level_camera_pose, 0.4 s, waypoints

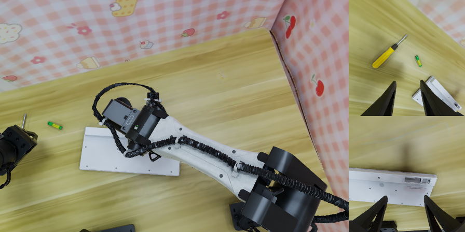R -55 695 87, -4 100 4, 100 3 1, 73. L -381 665 80, -3 94 35, 71 -23 67, 47. Camera 758, 0 98 22, 100 0 0
R486674272496600504600503501073 L405666270497594535571477567047

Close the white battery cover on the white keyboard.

R493672270500600500600500494074 L404661272494591541572476565047
